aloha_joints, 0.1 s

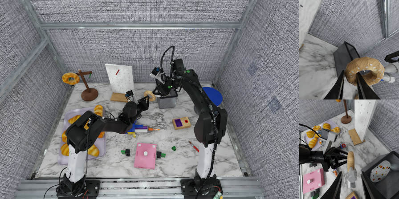R joints 14 115 115 -57 -36 -35, 454 -88 245, 28 67 -68, 88 -46 -9, 43. L joints -39 120 62 53 -11 -47, 462 -31 159, 88 -47 -9, -27 -64 72, 25. Camera -128 -44 878, 63 -1 -78, -1 -100 0
[-0.675, 2.088, 1.078, 0.917, -0.188, -0.821, 0.27, 0.245, 2.002, 2.010, -0.997, -0.627, -0.615, 0.46]

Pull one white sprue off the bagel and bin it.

[-0.675, 2.088, 1.078, 0.917, -0.188, -0.821, 0.00, 0.245, 2.003, 1.990, -0.986, -0.626, -0.613, 0.45]
